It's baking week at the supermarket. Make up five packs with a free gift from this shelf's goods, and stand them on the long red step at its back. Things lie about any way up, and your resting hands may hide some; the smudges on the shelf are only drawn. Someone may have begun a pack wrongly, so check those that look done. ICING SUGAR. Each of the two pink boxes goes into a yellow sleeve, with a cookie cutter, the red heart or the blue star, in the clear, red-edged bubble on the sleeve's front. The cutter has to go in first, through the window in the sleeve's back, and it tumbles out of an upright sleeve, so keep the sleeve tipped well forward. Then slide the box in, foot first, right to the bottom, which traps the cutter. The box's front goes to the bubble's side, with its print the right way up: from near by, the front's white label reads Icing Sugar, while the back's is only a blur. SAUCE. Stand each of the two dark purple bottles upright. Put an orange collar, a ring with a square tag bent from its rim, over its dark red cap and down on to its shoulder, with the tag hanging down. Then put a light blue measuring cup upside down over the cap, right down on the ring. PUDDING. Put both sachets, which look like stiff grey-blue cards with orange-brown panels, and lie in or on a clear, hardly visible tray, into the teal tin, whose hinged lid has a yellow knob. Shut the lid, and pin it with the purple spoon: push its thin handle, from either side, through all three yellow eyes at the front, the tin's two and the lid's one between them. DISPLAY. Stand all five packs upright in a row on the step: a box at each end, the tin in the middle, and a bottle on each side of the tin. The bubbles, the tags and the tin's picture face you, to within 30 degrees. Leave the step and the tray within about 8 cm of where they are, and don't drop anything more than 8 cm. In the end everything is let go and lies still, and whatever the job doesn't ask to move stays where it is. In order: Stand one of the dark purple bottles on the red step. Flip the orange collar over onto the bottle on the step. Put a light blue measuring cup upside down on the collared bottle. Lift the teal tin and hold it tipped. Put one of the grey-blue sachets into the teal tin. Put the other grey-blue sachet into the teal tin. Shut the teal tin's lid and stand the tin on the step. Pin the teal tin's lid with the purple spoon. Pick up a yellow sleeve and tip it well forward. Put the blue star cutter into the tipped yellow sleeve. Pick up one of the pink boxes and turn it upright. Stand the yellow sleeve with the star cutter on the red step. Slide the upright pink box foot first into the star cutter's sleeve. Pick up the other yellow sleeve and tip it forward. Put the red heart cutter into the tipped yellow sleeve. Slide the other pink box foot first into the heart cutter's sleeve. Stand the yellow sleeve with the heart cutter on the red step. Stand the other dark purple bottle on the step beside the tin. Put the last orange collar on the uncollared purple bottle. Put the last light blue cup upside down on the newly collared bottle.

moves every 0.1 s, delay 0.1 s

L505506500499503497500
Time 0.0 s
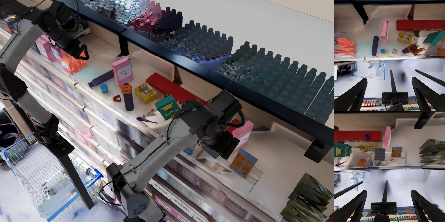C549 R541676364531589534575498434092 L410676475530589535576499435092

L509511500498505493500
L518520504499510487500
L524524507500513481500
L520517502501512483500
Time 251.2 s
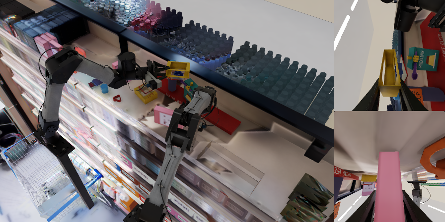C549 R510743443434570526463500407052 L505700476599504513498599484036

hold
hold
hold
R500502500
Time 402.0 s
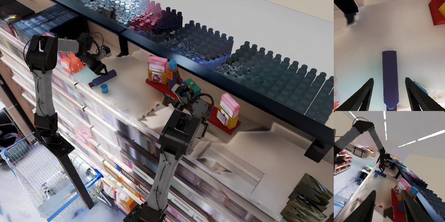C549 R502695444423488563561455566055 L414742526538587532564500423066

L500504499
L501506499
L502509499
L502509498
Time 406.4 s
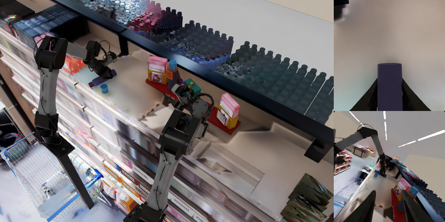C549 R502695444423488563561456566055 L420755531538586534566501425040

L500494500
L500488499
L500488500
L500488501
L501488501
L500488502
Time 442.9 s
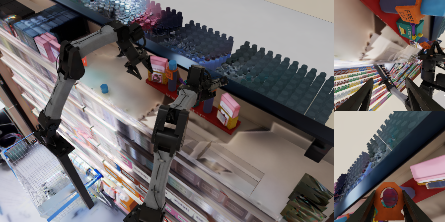C549 R554711465558551564532558425052 L479706475554576463581441498066

hold
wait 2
R500500500497497496490
R499501501493494492490
R499503502489491488490
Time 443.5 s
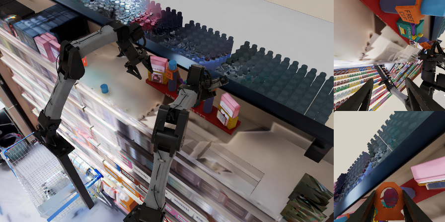C549 R554711465558551564535555424052 L479706475554576463581441498066

R498504502486488484490
R498505503485487483490
R498506503485487483490
R498507503485487483490
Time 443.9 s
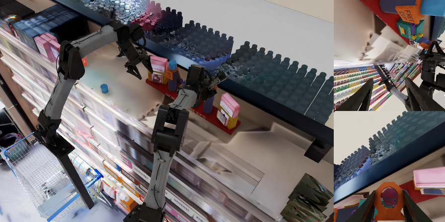C549 R554712466558551564554535423052 L479706475554576463581441498066

R499506502485487483490
R499505502485487482490
R499506502485486482490
R499508501485487482490
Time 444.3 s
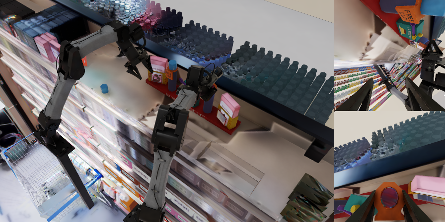C549 R554712466558550564566517427052 L479706475554576463581441498066

R499511500485488484490
R500514498489492489490
R501517497493495494490
R501519496496498498490
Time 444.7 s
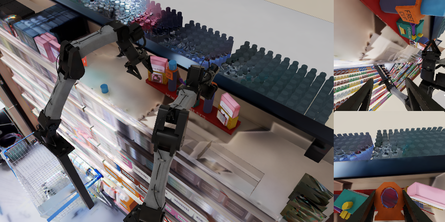C549 R554712467559548565574501433052 L479706475554576463581441498066

R501521495497499500490
R501521495
R501519496
R501518496497500502490
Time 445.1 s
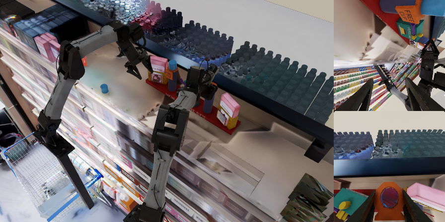C549 R554713467559548565575499434052 L479706475554576463581441498066

R501517496
R502515496
R501514496
R501513496
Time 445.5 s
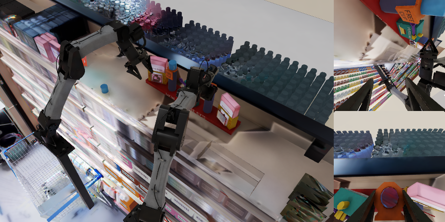C549 R554715467558549565575499434052 L479706475554576463581441498066

R500510497
R500505499
hold
hold
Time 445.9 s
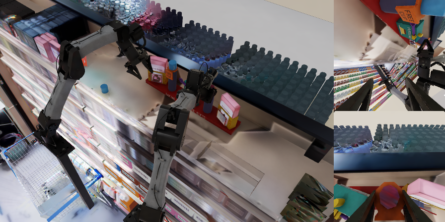C549 R553718466558551564575498434052 L479706475554576463581441498066

hold
hold
hold
hold
R501499500501500500514
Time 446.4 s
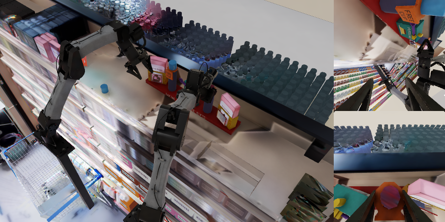C549 R553717466557551564575498434052 L479706475554576463581441498066

R501499500501500500514
R501500499500501500512
hold
hold
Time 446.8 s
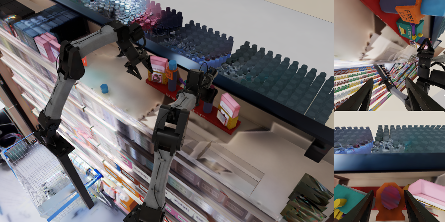C549 R553717466557550565575499434064 L479706475554576463581441498066

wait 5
R499499499 L497502501501500501500
R498498499500500500500 L494504502503501502500
R494492497 L481510507507502505500
R491487494 L469517512511502508500
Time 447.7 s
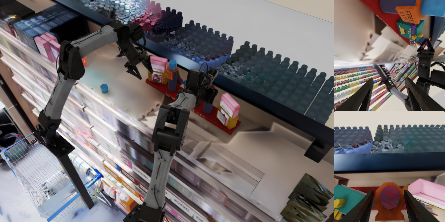C549 R553718466558551564575499434064 L478708475552577463582443497066

R488482493 L461517515514502509500
R485468490503499499500 L458510517517503508500
R484454488505499498500 L457506517518504508500
R481445487506499498500 L456508517518505508500
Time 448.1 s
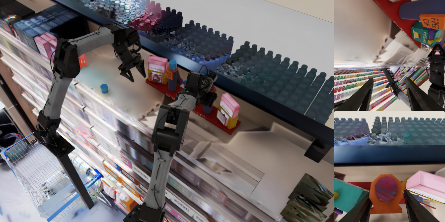C549 R552720462557555561574497433064 L466715480544585471587452491066

R482450492506499498500 L465507514515504507500
R484460495506498498500 L464509513515504508500
R485470495504498499500 L462511513515504508500
R485476494502498499500 L456512515516504509500
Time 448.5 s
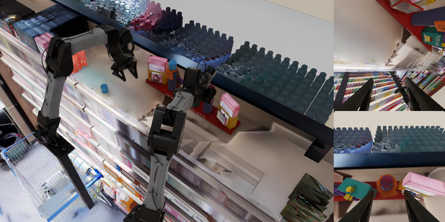C549 R549712459558553562574498433064 L454721484535592482590461482066

R486475497503498499500 L465507513513503508500
R488473499504498498500 L464507513514503508500
R489475500504498498500 L463510513515504509500
R490477500504499499500 L455512514515504511500
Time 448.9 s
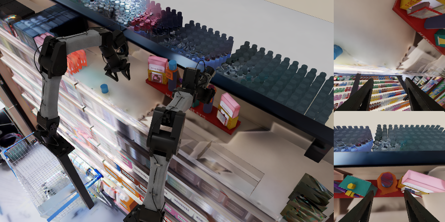C549 R549711458557553562574498433064 L446724487530595490592469477066

R490478500504498499500 L464507512513503509500
R490477500504498499500 L463508512513503509492
R492479500504498498500 L461510513514504509492
R495486501503499499500 L455512514515504511500
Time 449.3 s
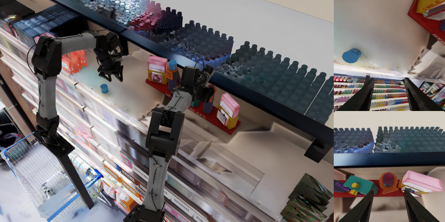C549 R546705458557551564575499434064 L434730492522598502594480471059

R498497500 L463508511512503510500
R500503501 L463508510512503510500
R501504501 L462510512513503510500
R501503501 L458511512513503510500
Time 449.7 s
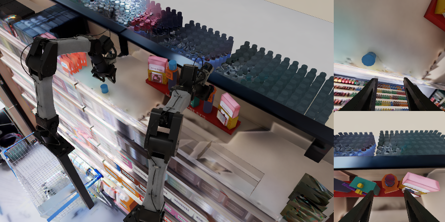C549 R546704458557550565575499434064 L424735496515598513594490468059

R501503501 L465508509510502509500
R500503501 L474509507508502507500
R501503501 L482510507507502506500
R501503501 L484511506506502505500
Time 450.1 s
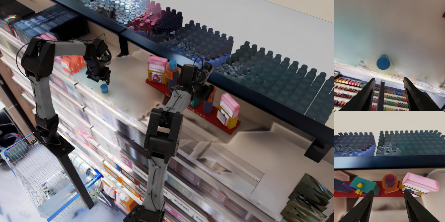C549 R546704458557550565575499434064 L418739499511597520594497467059

R500503501 L486510505505501504500
R500503501 L487509503504501504500
R500503501 L490508502503500503500
R500503501 L492509501502500503500
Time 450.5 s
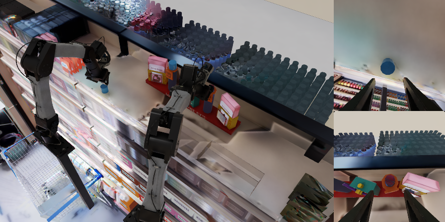C549 R546704458557550565575499434064 L417741500510597523594498466059

R500503501 L494509501
R500503501 L494512501
R500503501 L494514501500500503500
R500503501 L493514499
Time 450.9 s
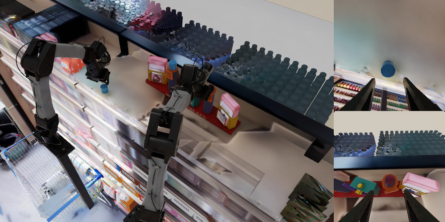C549 R546704458557550565575499434064 L417742502511596526594498466059

R500503501 L492513497499500503500
R500503500 L492511497499500503500
R500503500 L492510497499500503500
R500502500 L493509497499500503500
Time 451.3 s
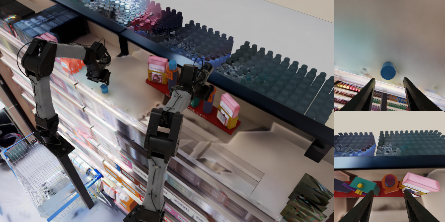C549 R546704458557550565575499434064 L417743502511596526594498466059

R500502500 L493509497499500503500
L494508498499500503500
L495505499
L497502500
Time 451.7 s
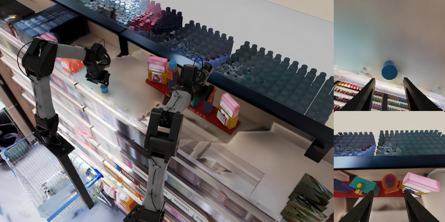C549 R546705458557550565575499434064 L416745501509596525594500466059

hold
hold
hold
hold
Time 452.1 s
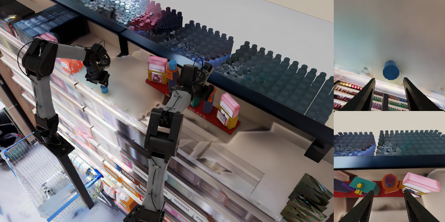C549 R546705458557550565575499434064 L415745501508596525594501466059

L501501500
L500502499
L502509500
L504513500
L504513499498500501500
L503512499
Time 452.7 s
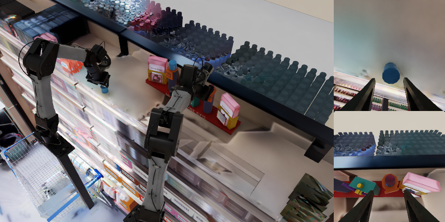C549 R546705458557550565575499434064 L416748502508596525594501466059

L502510501
L503508503
L503507503
L503506501
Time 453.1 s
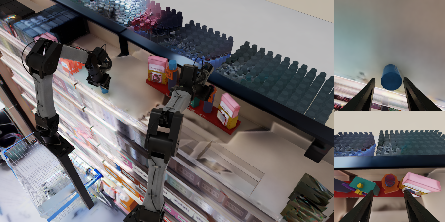C549 R546705458557550565575499434064 L416751503508597524594501466059

L502507502
L502507503501500499500
L502506501
L501503499
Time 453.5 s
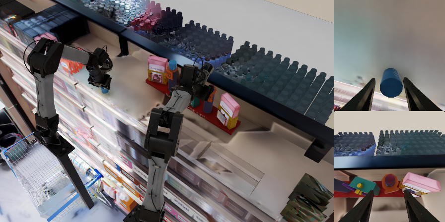C549 R546705458557550565575499434064 L416753504508596526594501466059

L500502499
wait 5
L501500500499500500495
L501500500500500500495
L501499500500500500491
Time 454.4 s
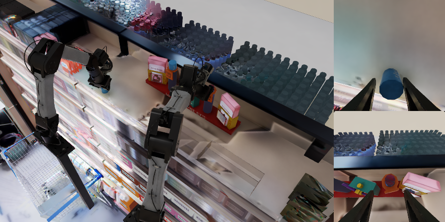C549 R546705458557550565575499434064 L416754503508597525594501466054

L501498500500500500491
L501498500500500500491
L501498501500500500491
L501498501500500500491
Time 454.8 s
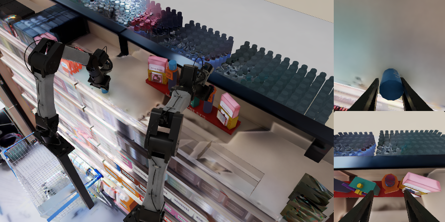C549 R546705458557550565575499434064 L416754503508597525594501466041

L501498501500500500491
L501498501500500499491
L501498501500500499495
L502498501500500499495
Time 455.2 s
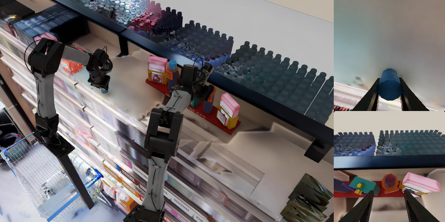C549 R546705458557550565575499434064 L416754503508597525594501466038

L501498501500500500495
L501498501501500500506
L502498502
L502498502
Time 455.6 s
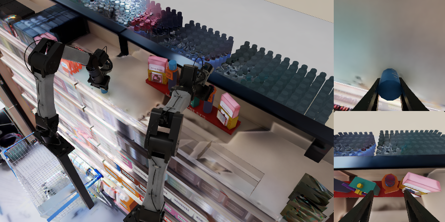C549 R546705458557550565575499434064 L416754503508597524594501466038

L502498502
L501498502
L501498502
L501498502
L501498502
L501499502
L500499502
L500499501
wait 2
L500491502
L501483504502500499500
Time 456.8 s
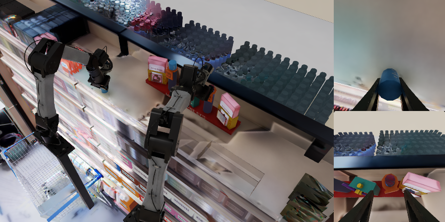C549 R546705458557550565575499434064 L416753504508597525594501466038

L502466504
L501452502
L508445502504502498500
L515446501504504498500
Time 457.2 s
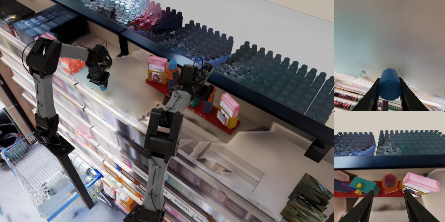C549 R546705458557550565575499434064 L417741504508597524594501466038

L526463495502507499500
L537478490501511499500
L542486487500513499500
L528493489499509500500
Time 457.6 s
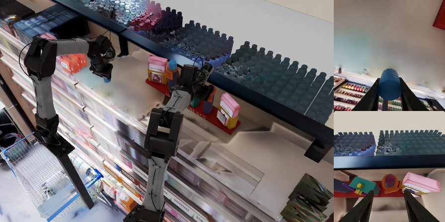C549 R546705458557550565575499434064 L427732502512596526590501457038

L528498489498509501500
L531503486497511502500
L540503484497514502500
L530503486497511501500
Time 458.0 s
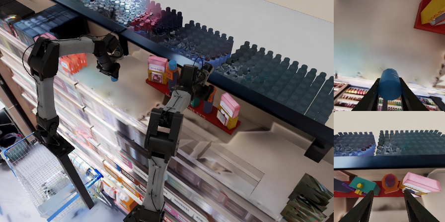C549 R546705458557550565575499434064 L439730499515596525584501446038

L529503486497511501500
L532504484497512501500
L540504483497514502500
L531506484497512502500
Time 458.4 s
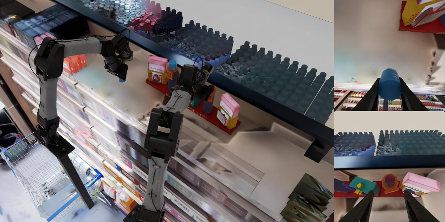C549 R546705458557550565575499434064 L450728495517596524578501437038

L530506484497512501500
L532506482497513501500
L539506480497515501500
L531508480496513502500
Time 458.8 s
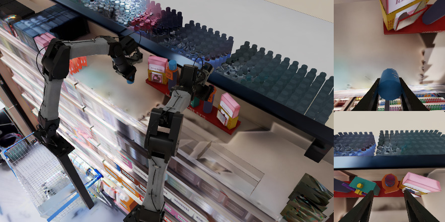C549 R546705458557550565575499434064 L459728492519596522571502430038

L530509479496513502500
L531509479496513501500
L538509477497515501500
L529510479496513501500
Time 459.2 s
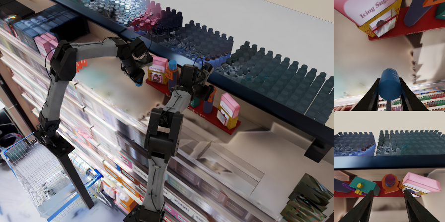C549 R546705458557550565575499434064 L469728488522596519562502421038

L529511477496513502500
L530512477496514502500
L536513475497515501500
L528513477496513501500
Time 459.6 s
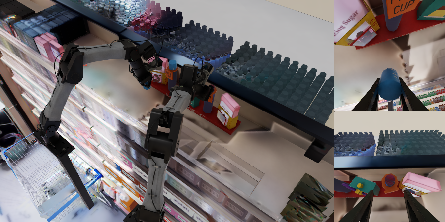C549 R546705458557550565575499434064 L480729482524596517552502414038

L526515474496513502500
L528516474496514503500
L530518473496515503500
L523530474496512503500
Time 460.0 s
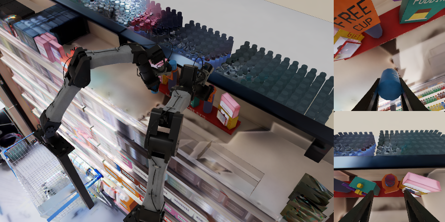C549 R546705458557550565575499434064 L491732475525596512539502408038

L513538479496509503500
L504534488496505503500
L495538490495503505500
L494541491495503505500
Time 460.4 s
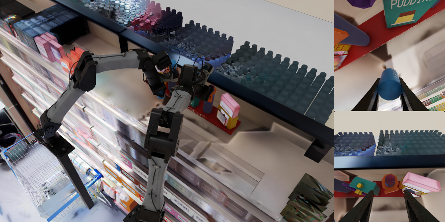C549 R546705458557550565575499434064 L495737473527595512535502406038

L493541490495503506500
L492539490495502506500
L492534490495502505500
L493531491495502505500
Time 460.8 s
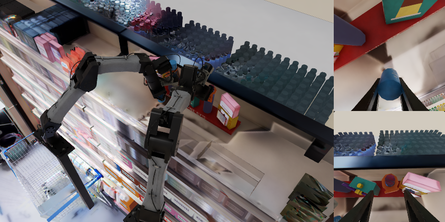C549 R546705458557550565575499434064 L494742473527596512535502406038

L494529491495502504500
L495530491496502504500
L494530491496502504500
L493531491495502505500
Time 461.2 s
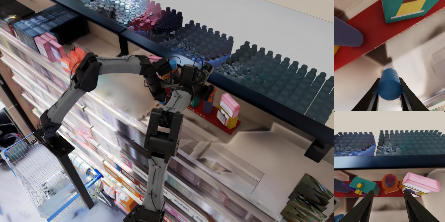C549 R546705458557550565575499434064 L495744474528595512535502406038

L492529491495502505500
L492526490495502505500
L492523490496502504500
L492521491496502504500
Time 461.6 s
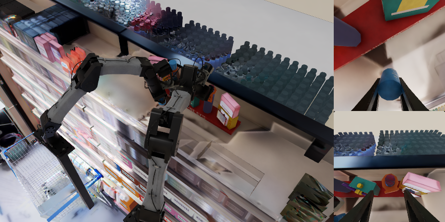C549 R546705458557550565575499434064 L495747474527595512535502406038

L491520490495502505500
L493518491496502504500
L493517492496502504500
L494514493497501503500
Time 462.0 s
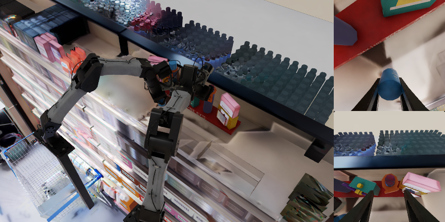C549 R546705458557550565575499434064 L494750472525596510534500406038

L497507495
L499501498
L502498499
L502498500
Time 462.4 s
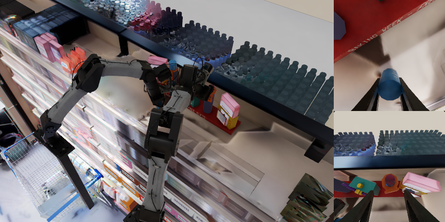C549 R546705458557550565575499434064 L493752471524597508533499406038

L501498500
L501498500
L501498500
L501498500
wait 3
L500501501500499498500
L499504502500497497500
L497504501500497497500
L498499501500497497500
L498498502
